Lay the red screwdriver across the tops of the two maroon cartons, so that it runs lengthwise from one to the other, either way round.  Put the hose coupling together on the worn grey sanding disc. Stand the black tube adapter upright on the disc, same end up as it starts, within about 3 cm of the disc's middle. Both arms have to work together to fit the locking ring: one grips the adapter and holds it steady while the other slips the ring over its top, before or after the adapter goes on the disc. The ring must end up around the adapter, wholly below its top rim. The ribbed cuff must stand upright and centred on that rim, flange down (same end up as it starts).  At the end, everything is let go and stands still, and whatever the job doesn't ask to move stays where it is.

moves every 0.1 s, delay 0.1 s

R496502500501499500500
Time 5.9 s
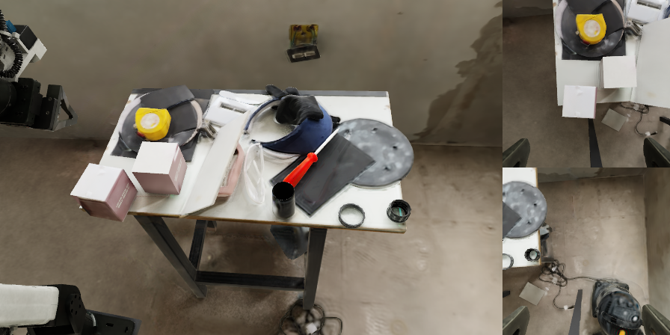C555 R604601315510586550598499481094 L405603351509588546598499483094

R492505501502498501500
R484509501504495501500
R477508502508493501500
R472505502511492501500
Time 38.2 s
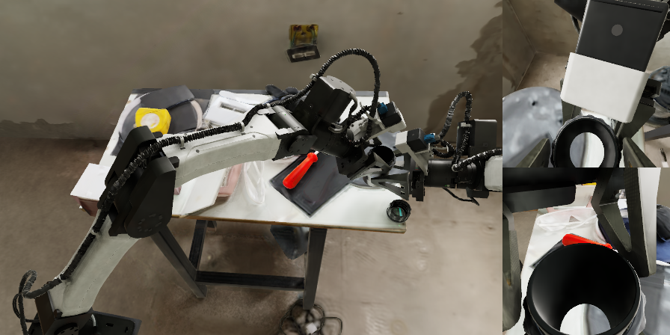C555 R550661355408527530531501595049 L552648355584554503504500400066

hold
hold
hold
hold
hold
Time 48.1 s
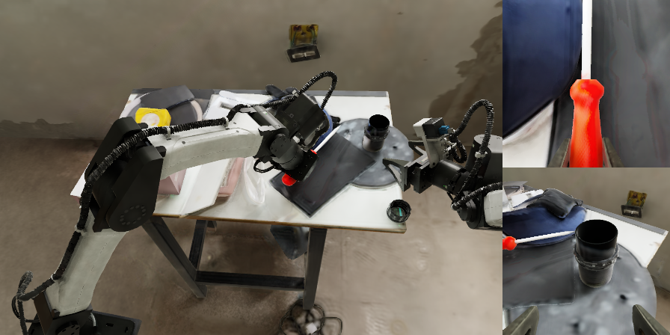C555 R567664368446533578583504556078 L513671368529590533575500434025

R499491476498508495500 L498444499
R497494479497506496500 L500448500502500498490
R498494481497506496500 L496443500503500497490
R500495481497507497500 L489442498502501498490
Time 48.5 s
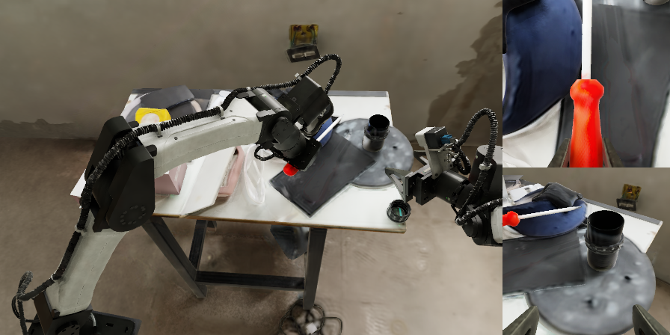C555 R566662361452537579586503551078 L514662368528590533575500434025

R500499479496507497500 L487443497502501498490
R499497477496507497500 L479437499503502496490
R499496477496508497500 L470435500504503495490
R500497480497507498500 L471443500503502495490
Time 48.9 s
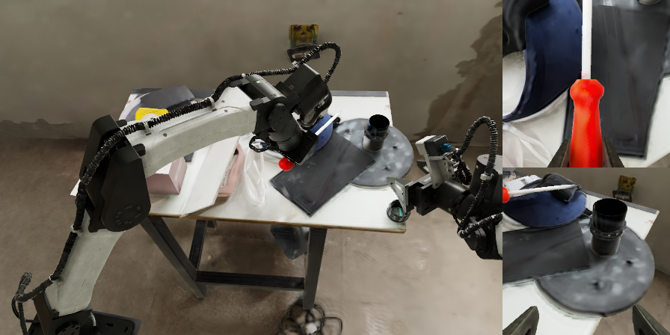C555 R566662354457542580588502547078 L511655367527591531574501433025

R500498478496508498500 L468456498503503496490
R501499476495509497500 L468471496502504497490
R499500471494510497495 L465482493501505498490
R500498471495510497495 L467480497502505496490
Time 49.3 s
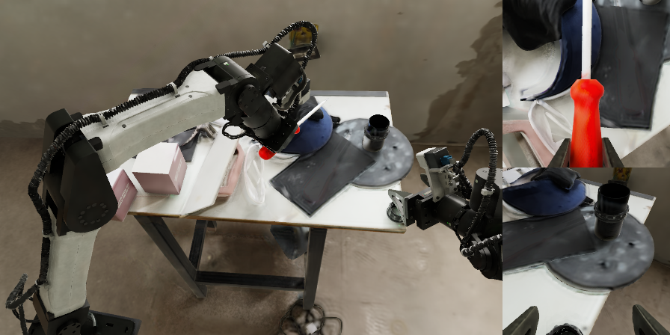C555 R565662346463547580591501541077 L500647366527591530573501431025

R502501473494510497500 L467475501504506494490
R503503474494510498500 L468471502506506492490
R503504480494509498500 L465471502506507492490
R503504484495507498500 L464473501506508492490
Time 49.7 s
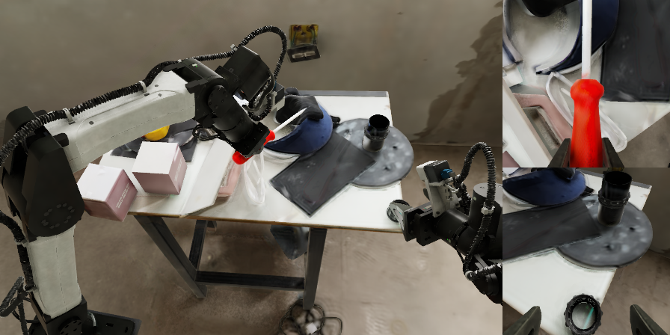C555 R564661337469551580593501536074 L487647365526593526570500429025

R504503491497506499500 L476475501506507493490
R504502494498504499500 L475478500506507493490
R503500497499503500500 L473480499506508494490
R501498498 L472482497505507494490
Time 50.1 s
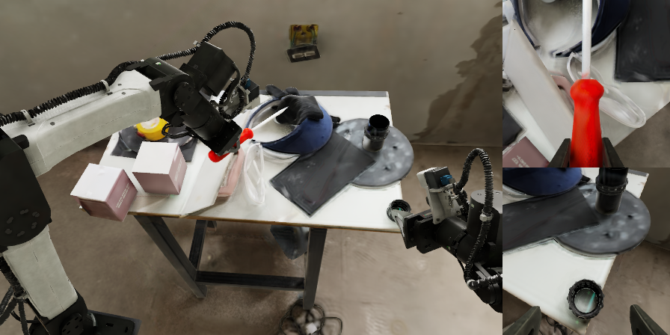C555 R565663334472554579595501533074 L475645364529592525566500425025

R501496500 L467479500506507494490
R501496500 L466479500506508494490
R501497500 L473481498505508494490
L471482497505508495490
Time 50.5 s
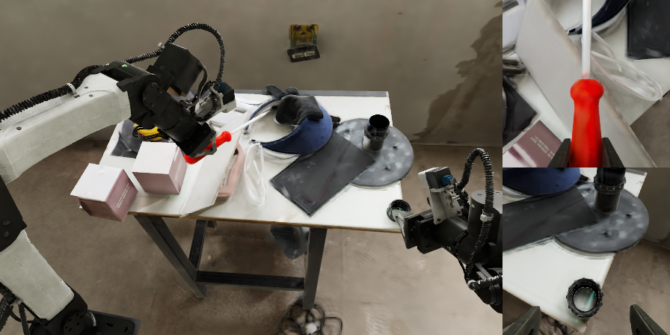C555 R565662334473554580595501531074 L463644364530592524563499423025

L468484494504509495490
L474486493504507496490
L471486493503507496490
L470487490503508496490
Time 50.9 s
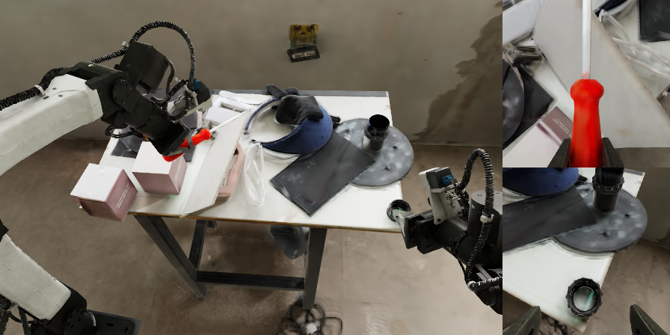C555 R565662334474554580595501531074 L452643365533591524560500420025

L464489488501509497490
L459490487501509497490
L462491487501509497490
L465493484501510497490
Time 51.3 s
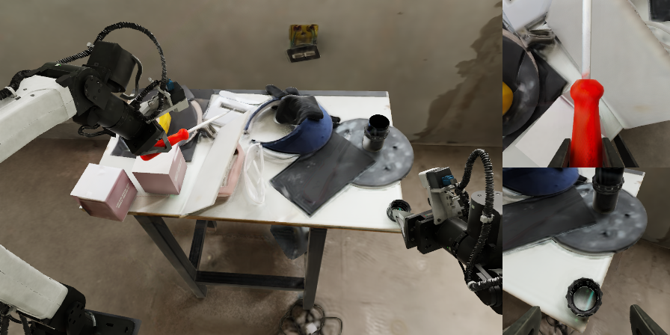C555 R565662334474554580595501531074 L440642365534591523557500418025

L468494484501510498490
L469495484501510498490
L470496484501510498490
L473497484500509497490
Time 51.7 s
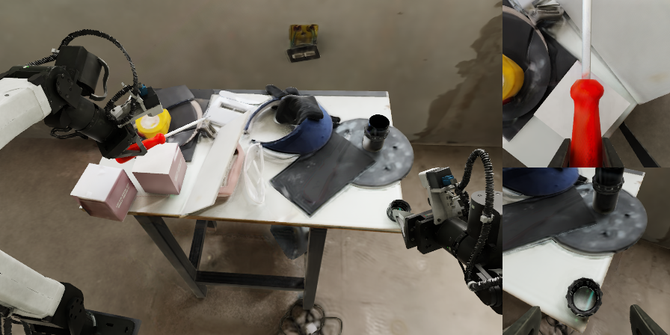C555 R565662334474554580595501531074 L427643365534591522552501415025

L482496484500508497490
L488497485500508497490
L491498485500507497490
L491498486499505496490
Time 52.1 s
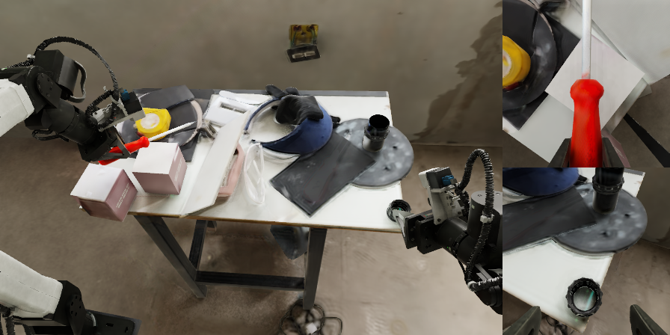C555 R565662334474554580595501531074 L419644364535591521547502412025

L492498486499504496490
L495498487499504496490
L500498487498503496490
L500499487498503496490
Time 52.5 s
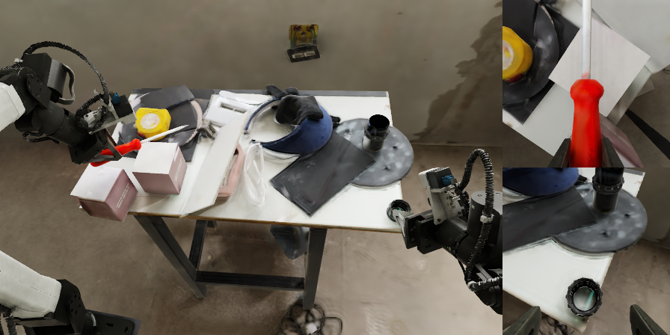C555 R565662334474554580595501531074 L415644363535591520545503411025

L499499488498502496490
L497500488497502496490
L498500488497502496490
L502500488497502496490
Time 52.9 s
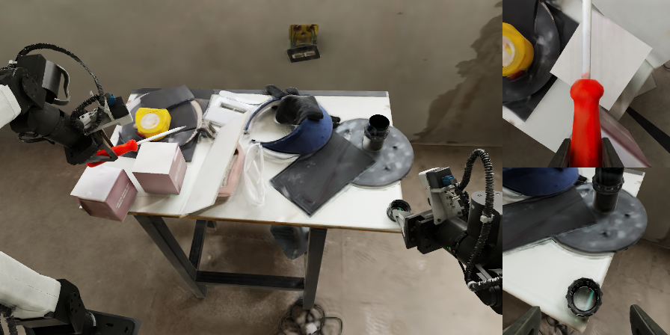C555 R565662334474554580595501531074 L412645363535591520543503410025

L504500489497501496490
L505500489497501496490
L505500489497500496490
L505500489497500496490
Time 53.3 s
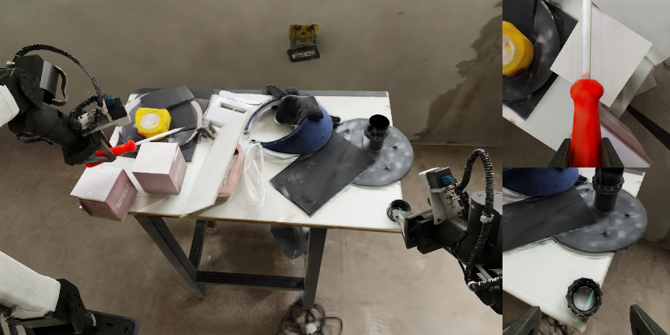C555 R565662334474554580595501531074 L412645363535591520542503409025

L504499490497500496490
L503497493498500497490
L502496496
L501496498
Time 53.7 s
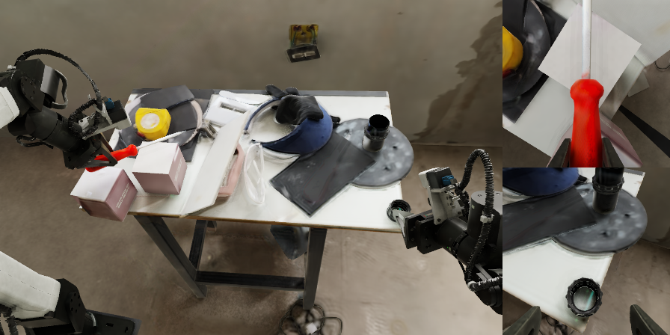C555 R565662334474554580595501531074 L413645360538591517542499409025

L500497500
L500497500
L500497501
L500498501
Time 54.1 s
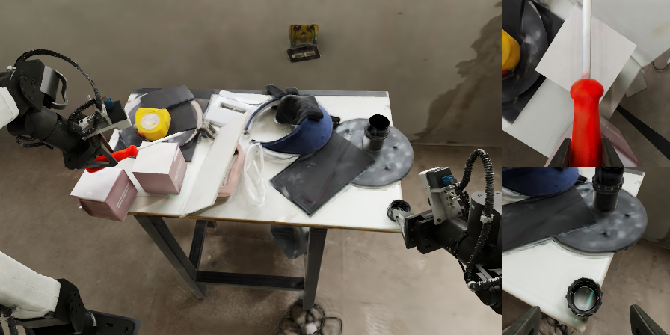C555 R565662334474554580595501531074 L413645360539591516542498409025

hold
hold
hold
R499503503 L499506501501500501506
R498506505 L499512501
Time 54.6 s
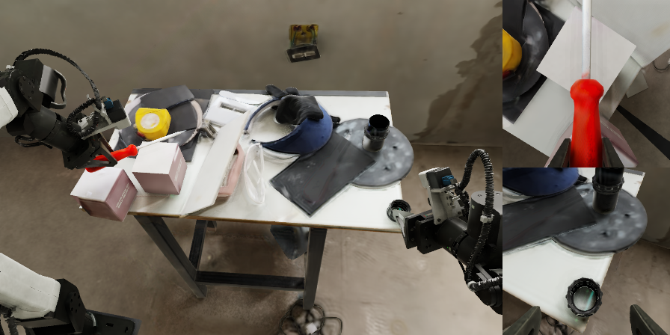C555 R565662334474554580595501531074 L413645360539590517542499409025

R496512509500500500495 L499520502
R495519512499501500495 L498524505
R496522514499501500494 L498520509503500501500
R497518515 L498515510504500501500
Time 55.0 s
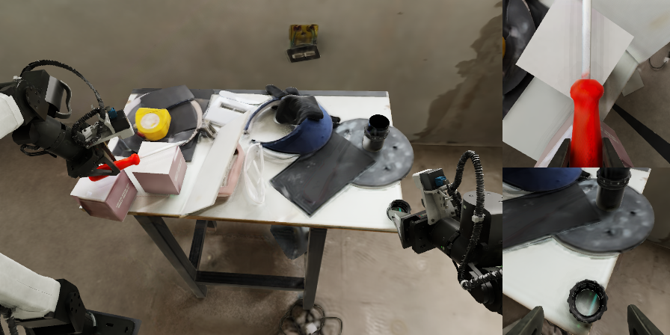C555 R564667335473556579595501532069 L414650357539591514542495409026

R499510515503502501500 L498510511504500501500
R499506513504502501500 L498509509503500501500
R500505512503502501500 L498507508
R500507510 L498506508
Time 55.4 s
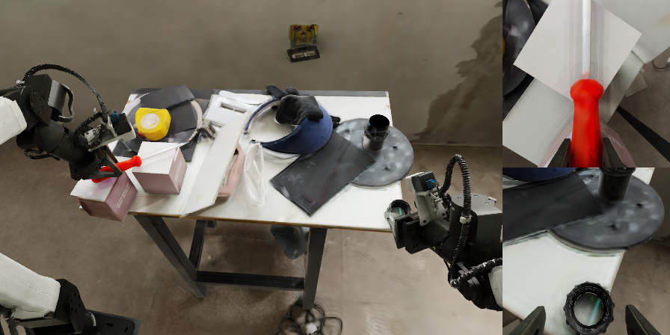C555 R563671337473555579595500532067 L413652358539591516542497409026

R500509508 L498506507
R500508507 L498506506
R500508507501501501495 L499506505
R500509506501501501495 L499506503
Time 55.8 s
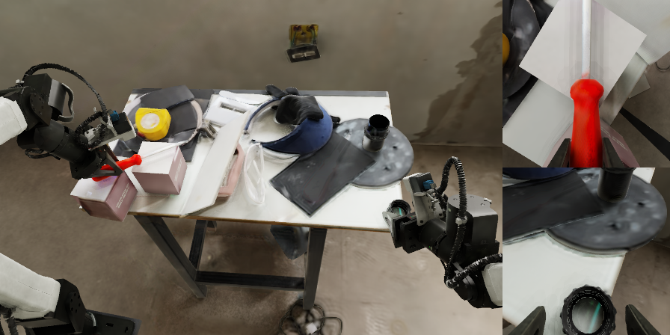C555 R563673338474555579595500532066 L413652359539590517542499409026

R500508505 L499505502
R500506504 L499504501
R500504503 L499503500
R501505502499501501495 L499501499499499501522
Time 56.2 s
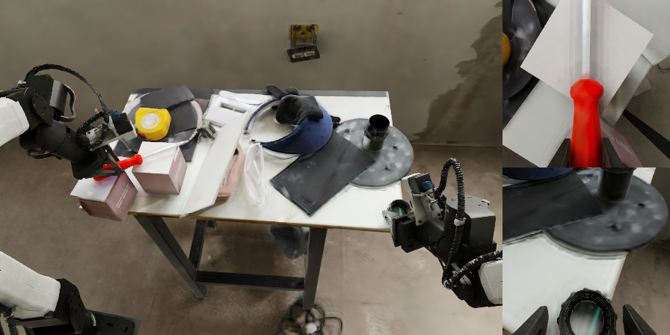C555 R563674339474553580595499532062 L413653360539590517542499409026

R501507501498501501495 L499500499500499501522
R500507501498501501492 L499500499500499501514
R501506501498501501492
R500502502500501501492
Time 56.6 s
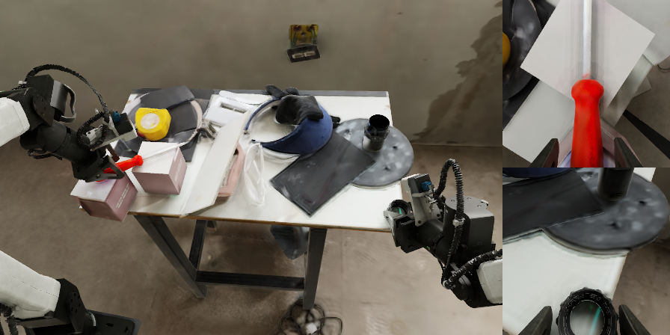C555 R563675339474554580595500531054 L413653360539590518542499409046

R500499503501501500492
R500498503501501500492
R500498502500500500492
R500499502500500500492
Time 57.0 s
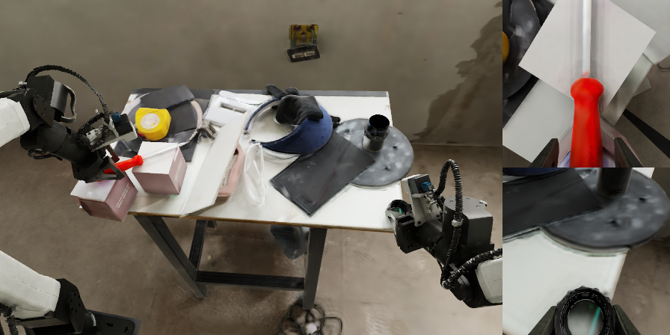C555 R563676339474554580595501530045 L413654360538591517542499409046

R500499501500500500495
R500499502500500500495
R500499502500500500506
hold
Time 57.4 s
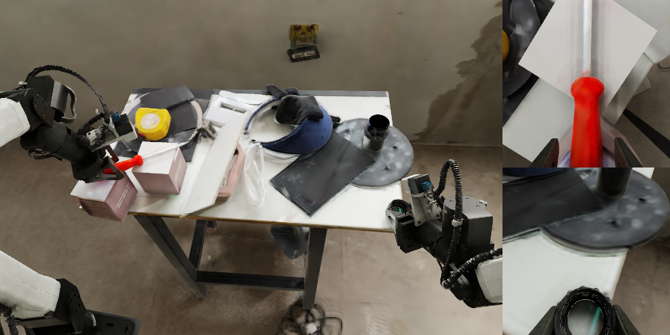C555 R563676340474554580595501530044 L413654360538591517543499410046

hold
hold
R500501498
R500501498
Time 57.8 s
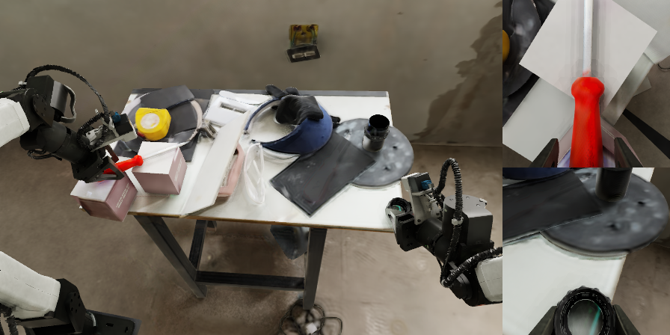C555 R563675340474554580595501530044 L413654360538591518543499410046

R500502498
R500501498
R500501498
hold
hold
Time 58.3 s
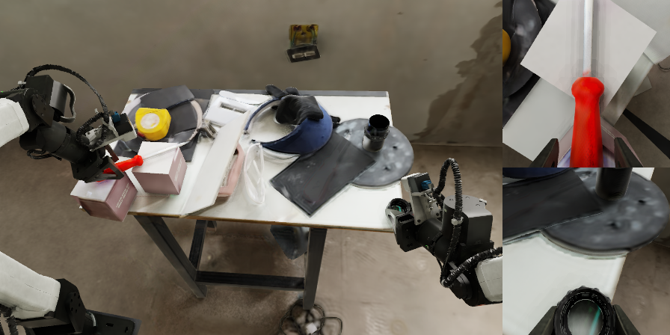C555 R563676340474554580595501530044 L413653360538591518543500410046

hold
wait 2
R500495500 L500489500502501499500
R500491500 L500478501505501498500
R500484500 L503465500506505497500
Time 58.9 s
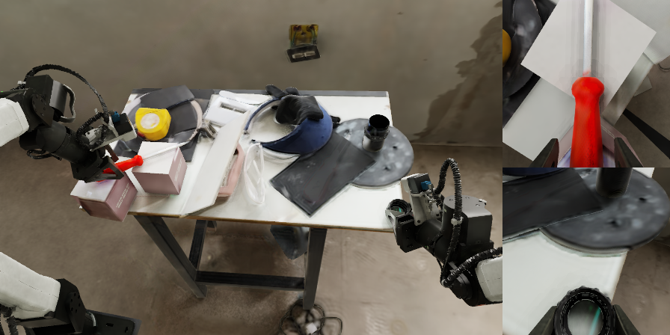C555 R563676340474555580595501530045 L413653360538591519543500410046

R500477501 L506456498506509495500
R500474502 L510456496504513494500
R500474502 L513462491501517493500
R500476500 L514469487497519493500
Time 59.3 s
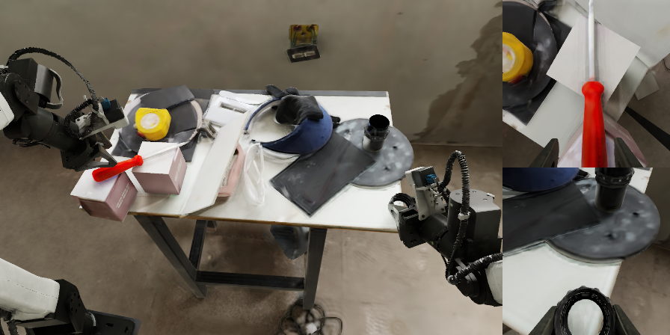C555 R563668340474553581595500530045 L413642361540589523538507408046

R500478499 L515473486496520492500
R499476502 L515479486494520492500
R499473507 L515484485492519492500
R496474517498502500500 L513487486492517493500
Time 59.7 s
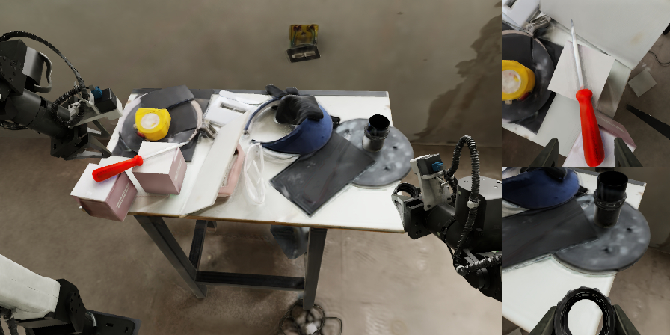C555 R562660341474553581595500530045 L416633359546587517523507403046

R494477526498504500500 L512489488493514493500
R492484534498506500500 L510494490494510494500
R493494540497507500500 L508497492494507494500
R495503541496508499500 L507499494495505495500
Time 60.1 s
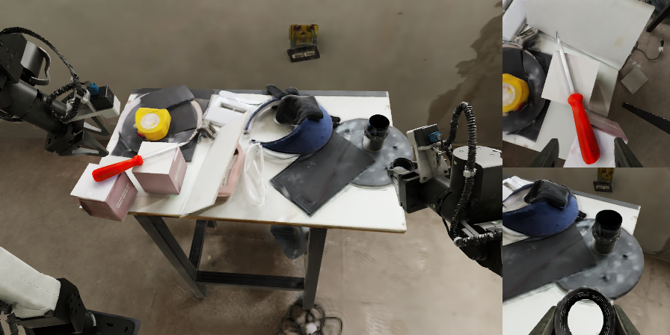C555 R559650350476551583596500528045 L417630357549587510513504401046

R496503541496508499500 L506499497496504495500
R495499540497508500500 L507499498496503495500
R495497538498507500500 L506499498496503495500
R498501527498506500500 L505499498497502496500
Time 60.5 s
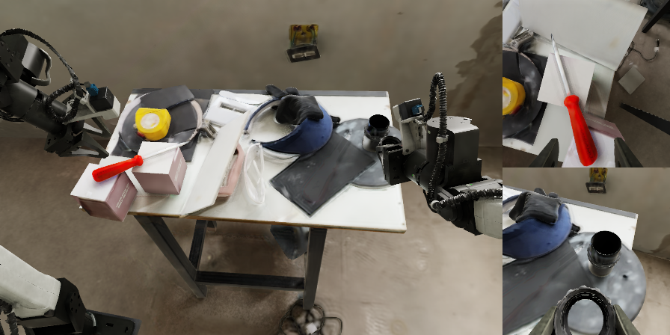C555 R557648363481552583598501522045 L418630357550586507511502401046

R500505522498505499500 L504499498498502497500
R501508520497504499500 L502499499
R500506521498504499500 L501499500
R499505519498503500500
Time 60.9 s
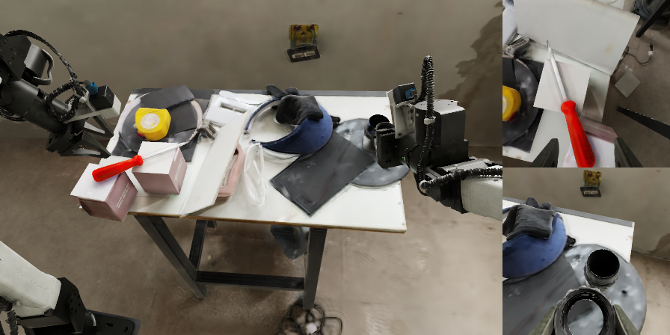C555 R556647370484553584598501518045 L419629356553585504509500400046

R502506514498502500500
R505508511
R508510509
R509511509
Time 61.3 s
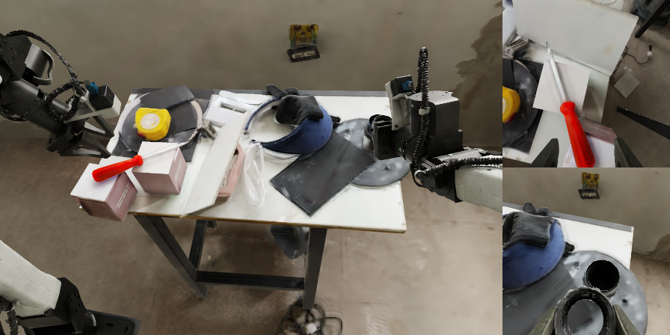C555 R556646373485553584599501517045 L419629356553584504509499400046

R510510510499501499500
R511509510
R508507509
R505505508
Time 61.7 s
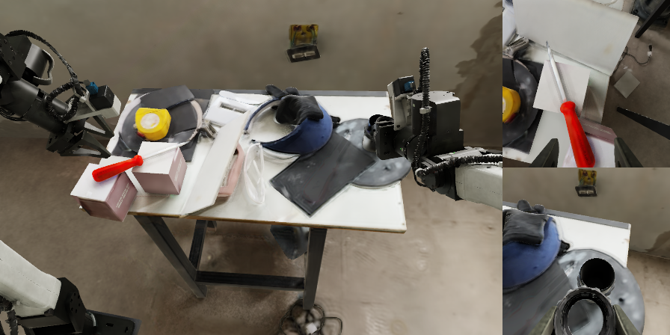C555 R558648374487554583599501515045 L419629356553584504509499400046

R504504508
R503505508
R503505508
R503505507
R503503506
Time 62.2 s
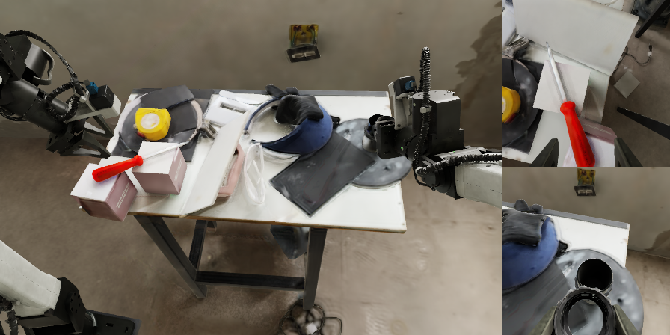C555 R558649375487554583599501514045 L419629356553584504509499400046

R501500504
R499497503
R498497502
R498498502
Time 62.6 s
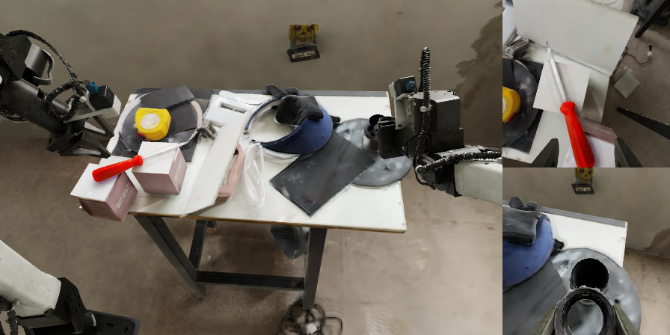C555 R559650376488555583599500514045 L419629356553584504509499400046

R499498502
R499498501
hold
hold
